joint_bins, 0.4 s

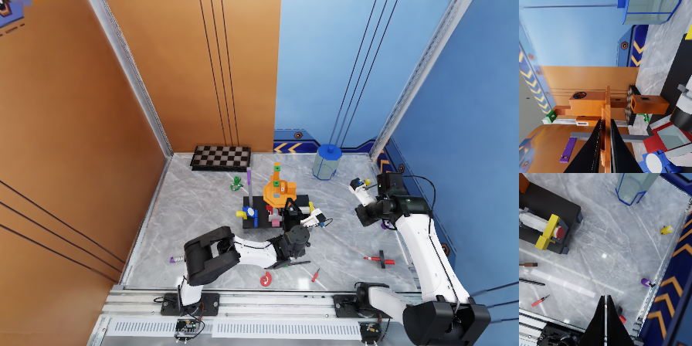R joints -3 66 67 -64 -6 -29, 264 -304 205, 44 6 -90, 42 -90 14, 3. L joints -70 110 59 52 -72 89, 301 -50 212, 100 4 1, 1 -1 -100, 11. Camera -131 52 897, 64 1 -77, 1 -100 -1

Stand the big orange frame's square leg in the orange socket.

128 128 128 128 128 128 8 128 127 126 130 130 129 0
